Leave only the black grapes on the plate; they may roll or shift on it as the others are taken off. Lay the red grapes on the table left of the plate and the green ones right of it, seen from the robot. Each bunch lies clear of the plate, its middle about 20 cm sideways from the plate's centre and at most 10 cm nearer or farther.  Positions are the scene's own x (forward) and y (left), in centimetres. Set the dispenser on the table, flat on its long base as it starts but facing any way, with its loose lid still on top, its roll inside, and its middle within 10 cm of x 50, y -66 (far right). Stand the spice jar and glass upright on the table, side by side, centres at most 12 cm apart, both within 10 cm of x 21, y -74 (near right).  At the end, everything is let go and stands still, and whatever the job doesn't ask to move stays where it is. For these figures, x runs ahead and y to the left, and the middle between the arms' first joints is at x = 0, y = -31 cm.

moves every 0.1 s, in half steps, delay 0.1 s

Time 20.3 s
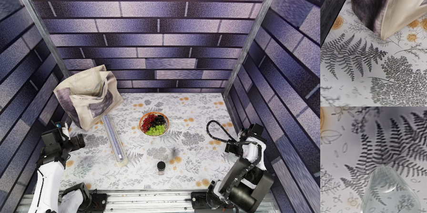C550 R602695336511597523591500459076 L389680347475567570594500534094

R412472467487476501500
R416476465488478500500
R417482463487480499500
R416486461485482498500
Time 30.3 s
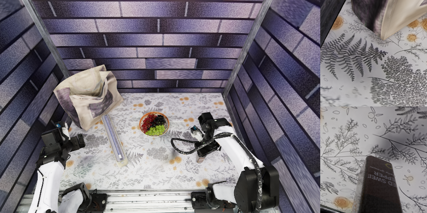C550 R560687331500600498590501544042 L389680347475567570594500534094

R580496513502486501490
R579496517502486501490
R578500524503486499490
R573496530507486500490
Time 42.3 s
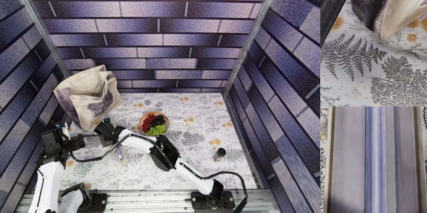C550 R432708366471582549588504547089 L389680347475567570594500534094

R503506502
R503506499
R501506498
R501506498
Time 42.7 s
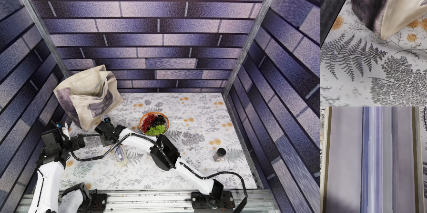C550 R432708367470582549588504547089 L389680347475567570594500534094

R502506497
R501504498
R501504498
R501504498
R501504498
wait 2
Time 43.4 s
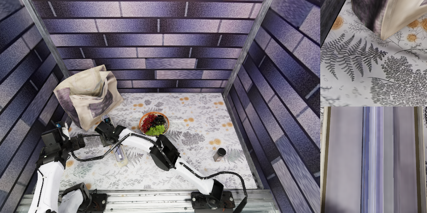C550 R432709367470582548588504548089 L389680347475567570594500534094

hold
R501500498500502500495
R503500499500502500495
R503500499500502500492
R503500499500502500492
R502498501500502500492
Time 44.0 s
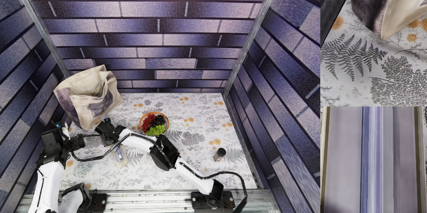C550 R432709367470582548588504548081 L389680347475567570594500534094

R502496501502502501492
R502496501502500501492
R502496501502500501492
R499490502501500503492
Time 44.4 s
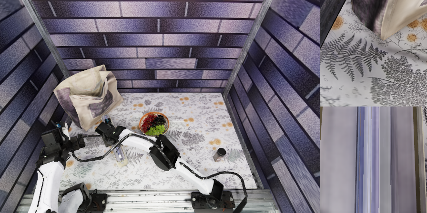C550 R432710367471583548588503547069 L389680347475567570594500534094

R496490500501500503492
R496490500500500504492
R498492499499500502492
R500494500499502502492
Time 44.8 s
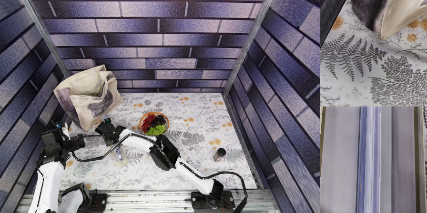C550 R432709367471582549588503548060 L389680347475567570594500534094

R500494500499502502492
R500496500499502502492
R501496498499502502492
R501498498499502502495
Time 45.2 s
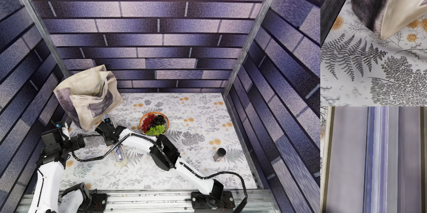C550 R432709367470582549588503548056 L389680347475567570594500534094

R511474490499502502506
R522452483
R539430480
R548410481
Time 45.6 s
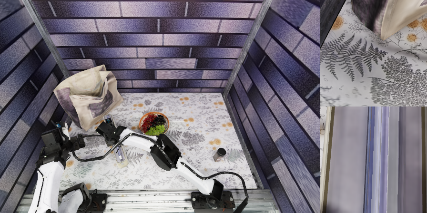C550 R435709366472583548589503546056 L389680347475567570594500534094

R552390488504498505500
R548374495508498510500
R547366504510498514500
R551368516512498515500
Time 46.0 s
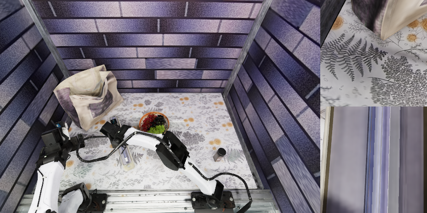C550 R445703361477586545589500545056 L389680347475567570594500534094

R559380526512498515500
R564394529511496512500
R564410534511494512500
R561416539513492513500
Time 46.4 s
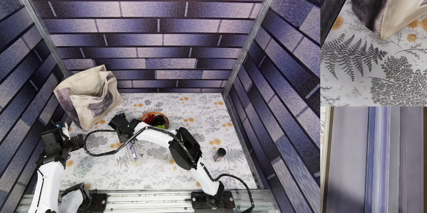C550 R458693362478587545591501541056 L389680347475567570594500534094

R557420541513492513500
R555420544515492514500
R554422546516490515500
R555426544516490515500
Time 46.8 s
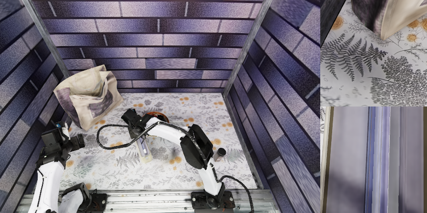C550 R472690367480587544592501539056 L389680347475567570594500534094

R557432544516490515500
R556434546517490514500
R555438544519488515500
R555438544519488515500
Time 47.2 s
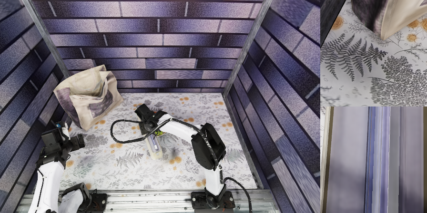C550 R486689372480588544593502537056 L389680347475567570594500534094

R555438544519488515500
R555438547520488513500
R554440549520486513500
R555442547520486513500
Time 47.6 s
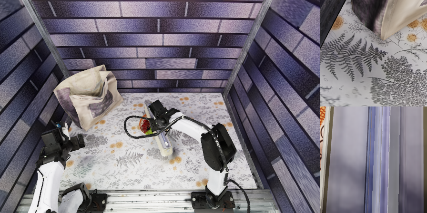C550 R500688376480588544593504536056 L389680347475567570594500534094

R557444548521486511500
R557444548521486511500
R557446548522486510500
R557448548522486510500
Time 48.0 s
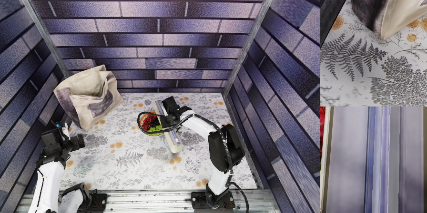C550 R514688381480588544594504534056 L389680347475567570594500534094

R557452548522484510500
R556456550521484508500
R556460550522484507500
R555462552523484508500
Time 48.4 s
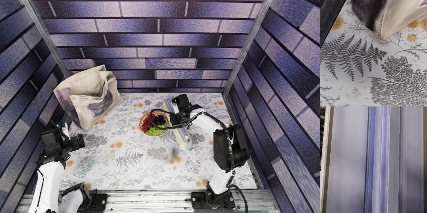C550 R528689386480588544595506532056 L389680347475567570594500534094

R555472552522484507500
R555478552522484507500
R554486556521484504500
R553498555519484503500
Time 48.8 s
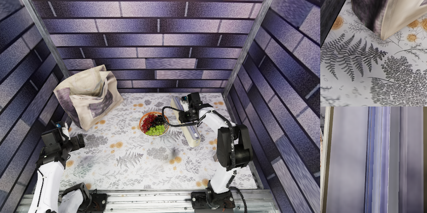C550 R541689390479586546595507531056 L389680347475567570594500534094

R554506556517484504500
R556508557517484504500
R557504560519484503500
R556498564522482502500
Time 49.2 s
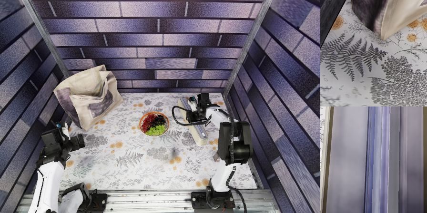C550 R554695394479587544595508529056 L389680347475567570594500534094

R556492569524482503500
R558486573524482503500
R555488573525484502500
R550490570525484502500
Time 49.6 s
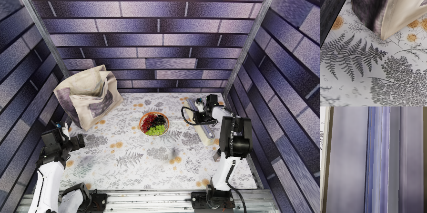C550 R566702398479587544595509528056 L389680347475567570594500534094

R529486559525482502500
R519490552523482501500
R513488551523482501500
R513490551523484501500
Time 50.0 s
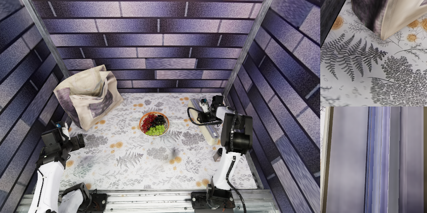C550 R573706401478587545595509529056 L389680347475567570594500534094

R513492546521486501500
R510488540519488500500
R508486536516488501500
R506490535516488501500
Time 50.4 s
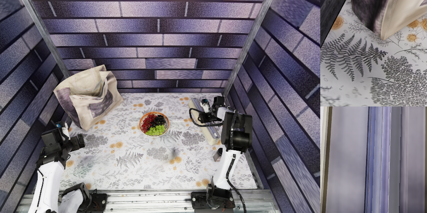C550 R575708404477585547595508531056 L389680347475567570594500534094

R506494535516488501500
R506500532514488500500
R507506530513488499500
R506508528513488499500
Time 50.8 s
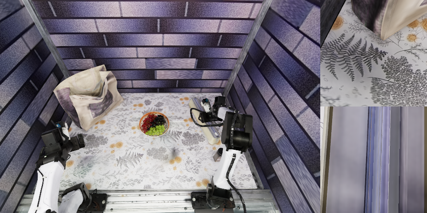C550 R576708405477584548595508531056 L389680347475567570594500534094

R504508524511488498500
R501508520510488499500
R501506517508488498500
R499506516507490500500
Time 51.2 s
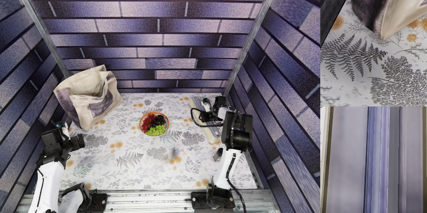C550 R577708406477583550595507531056 L389680347475567570594500534094

R499508516507490500500
R499506513506490499500
R497506508503492499500
R494506501
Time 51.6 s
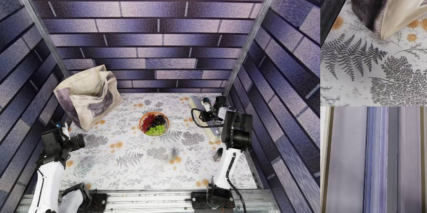C550 R578708408476582552594506534056 L389680347475567570594500534094

R496506500
R494506498
R494506498
R494504498501496503534
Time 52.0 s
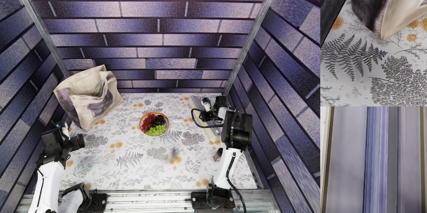C550 R578708408476582552594505535056 L389680347475567570594500534094

R494504498501498503534
R498502496499500502521
R500502493
R501476487494504501500
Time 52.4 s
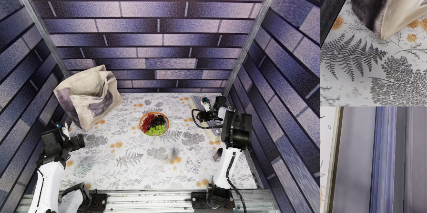C550 R577709409474581553593505537089 L389680347475567570594500534094

R504448483494504501500
R495422475493506500500
R489396472494508498500
R471380474495512497500
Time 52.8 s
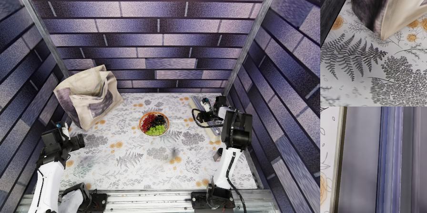C550 R576708407473583549593508537089 L389680347475567570594500534094

R460380474494516494500
R437408469489520495500
R425436461484522495500
R420458458479526496500
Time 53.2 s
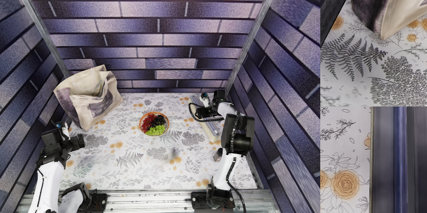C550 R570695404476585547594508532090 L389680347475567570594500534094

R417466459479528496500
R420466461482530495500
R426462464484530495500
R434458470488532492500
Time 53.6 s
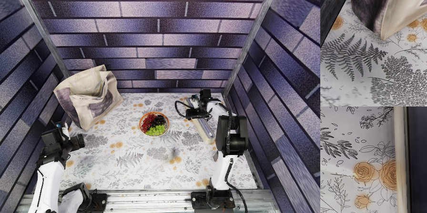C550 R554697398480591537596511525090 L389680347475567570594500534094

R434458470488534492500
R434460470487534491500
R432466469487534491500
R434474470484532492500
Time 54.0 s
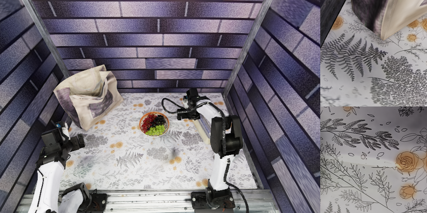C550 R540694394484594531598512514090 L389680347475567570594500534094

R434490465480532490500
R437496462479532489500
R436494459479532489500
R438488460480532490500
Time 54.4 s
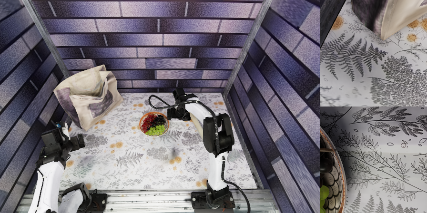C550 R527694390488597523599511504090 L389680347475567570594500534094

R437486462480532490500
R438488460481532488500
R439490458480532487500
R465490466484526488500
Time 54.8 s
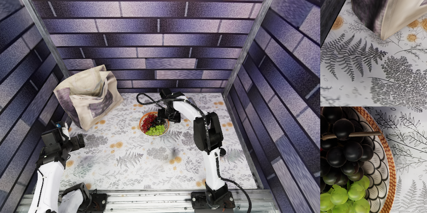C550 R513695386491599514599510492090 L389680347475567570594500534094

R471488467487524487500
R477486469489522488500
R472484470489520488500
R480484473492514490500
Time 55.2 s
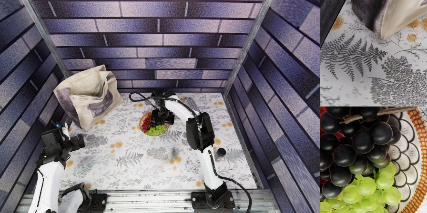C550 R505696384493599508598508483090 L389680347475567570594500534094

R487486473492514490500
R492486476492512490500
R489484481494512491500
R485486479494510491500
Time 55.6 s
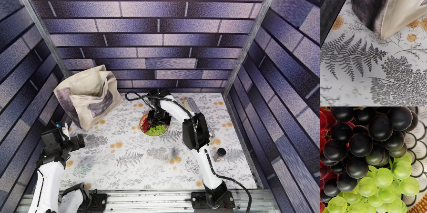C550 R501696382495600505597506478090 L389680347475567570594500534094

R490486475494508491500
R492484476494508491500
R492484479495508492500
R491484480495508492500
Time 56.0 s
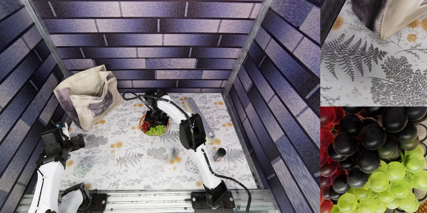C550 R498696381496600502597504475090 L389680347475567570594500534094

R499484480498506492500
R502484482498504492500
R508484484498504492500
R509484487500502493500
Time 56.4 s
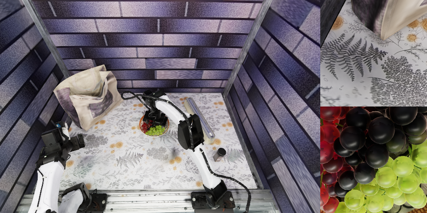C550 R496696380496600501596504474090 L389680347475567570594500534094

R508484488500502493500
R508484488500502493500
R505484489502502494500
R504488493
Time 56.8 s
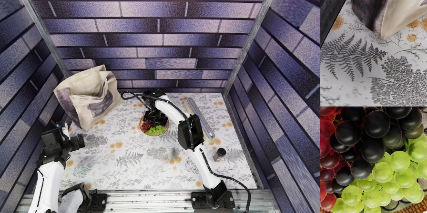C550 R496696379497600500596502473090 L389680347475567570594500534094

R507490497
R506492502
R505492503
R503492502
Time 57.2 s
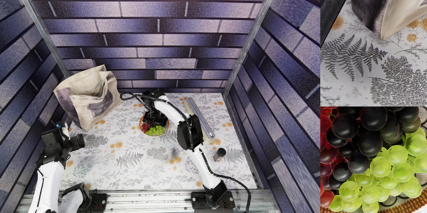C550 R496695378499600500596500472090 L389680347475567570594500534094

R503492502
R502492501
R500492500
R500492500
R500494500
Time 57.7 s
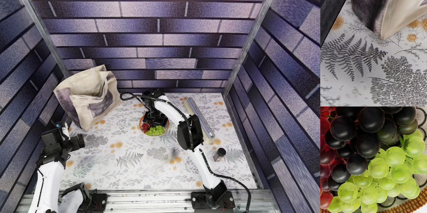C550 R497695378500600500596500472090 L389680347475567570594500534094

R500496500
hold
hold
hold
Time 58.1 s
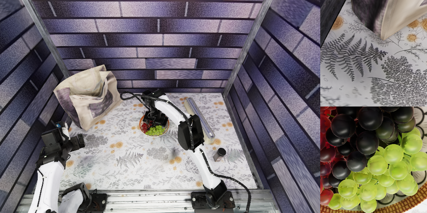C550 R497694378500600501596501472090 L389680347475567570594500534094

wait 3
R504518505499490502500
R507532507499478502500
R507542507499476502500
R501538510501478503500
R499528513504484505500
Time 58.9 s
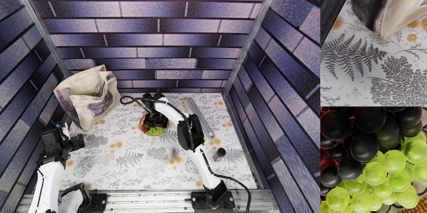C550 R498700377501600499598499480090 L389680347475567570594500534094

R499520516504488505500
R500516514502492504500
R499512513502494504500
R501516510
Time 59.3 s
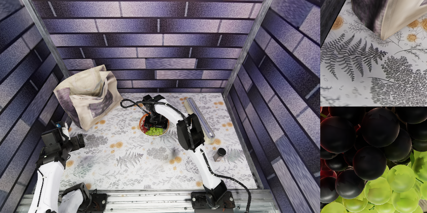C550 R497703378500600500599500486090 L389680347475567570594500534094

R501522506
R502522504
R501516506
R501510506
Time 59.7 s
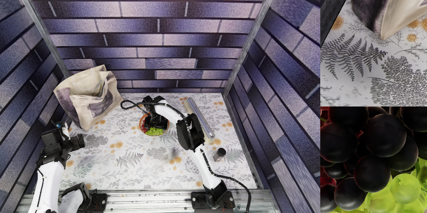C550 R497706378500600500599500487090 L389680347475567570594500534094

R501508506
R502508504
R503508502
R503508502
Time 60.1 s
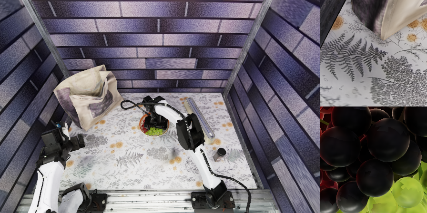C550 R497706379500600501599501487090 L389680347475567570594500534094

R503508499
R501506498
R499506497
R499506497
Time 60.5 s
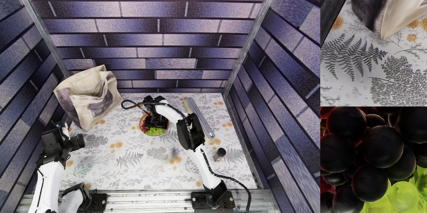C550 R498706379500600501599501487090 L389680347475567570594500534094

R499506497
R499506497
R501506498
R501506498
R501506498
R501506498
R500504500
R500504500
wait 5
R500498500502500501495
R498498499502500501495
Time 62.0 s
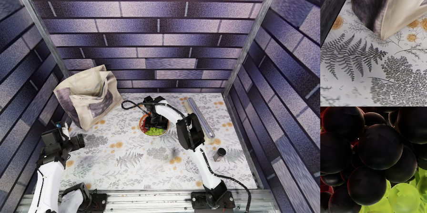C550 R498707379500600500599500487089 L389680347475567570594500534094

R500498500502500501490
R500498500500500500490
R500496500500500500490
R497496501502500501490
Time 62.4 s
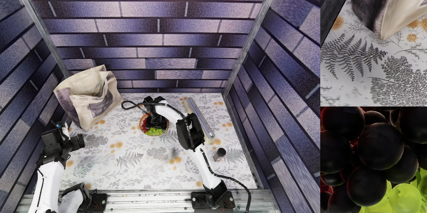C550 R498707379499600500599501487076 L389680347475567570594500534094

R499496502502500501490
R500496500502500501490
R500496500500500500490
R500496500500500500490
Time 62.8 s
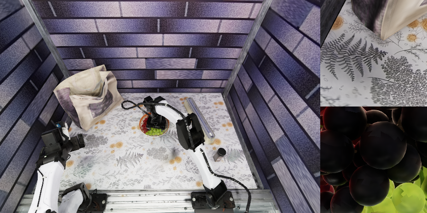C550 R498707379499600500599501487067 L389680347475567570594500534094

R500496500500500500495
R500496500500500500495
R498480496503500502495
R497466493504498505505
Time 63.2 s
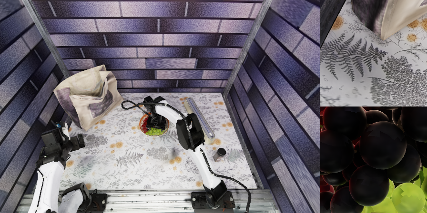C550 R498707379499600500599501487066 L389680347475567570594500534094

R500450488504498505500
R504434486507498504500
R508422484508498503500
R513418480507498500500
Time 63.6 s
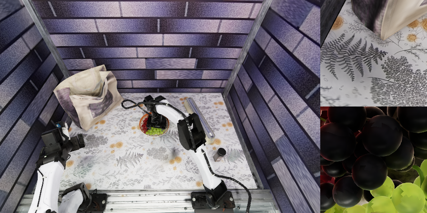C550 R498703378498600501599502487066 L389680347475567570594500534094

R512422477505498496500
R511426476503498495500
R502424478
R498418477
